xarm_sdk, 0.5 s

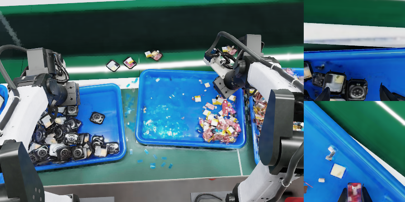R 379 -224 23, 29 22 -93, 60 -80 0, 16. L 343 253 69, 33 2 -94, 5 -100 0, 60. Camera 1 -5 828, 39 0 -92, -4 -100 -2
right.set_servo_cartesian([379.2, -223.6, 23.1, -179.7, -21.4, 36.9])
right.set_gripper_position(147)
left.set_servo_cartesian([342.6, 253.3, 68.9, 180.0, -19.2, 2.8])
left.set_gripper_position(552)

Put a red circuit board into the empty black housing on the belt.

right.set_servo_cartesian([384.3, -224.9, 58.4, -183.8, -24.4, 37.6])
right.set_gripper_position(14)
left.set_gripper_position(557)
